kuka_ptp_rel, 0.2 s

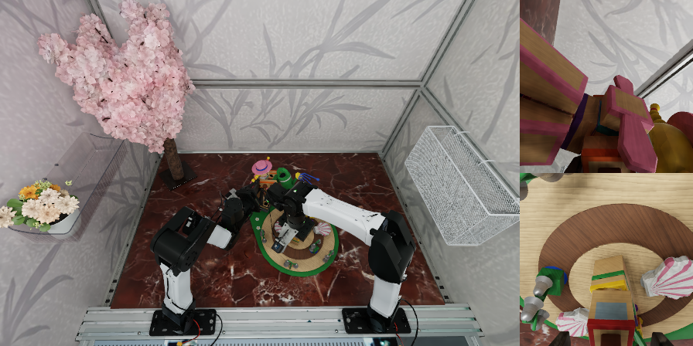R joints 48 108 91 -74 10 -92, 257 -68 107, 11 -14 -98, 65 76 -4, 53. L joints -31 108 39 70 -2 -117, 424 64 152, 88 -47 1, 21 41 89, 31. Camera -128 68 882, 64 -1 -77, -1 -100 0

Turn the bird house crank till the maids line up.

R: PTP_REL {A1 -0.10, A2 -1.68, A3 3.62, A4 -4.78, A5 0.21, A6 -0.17}
R: GRIP(54.1)
L: GRIP(0.4)
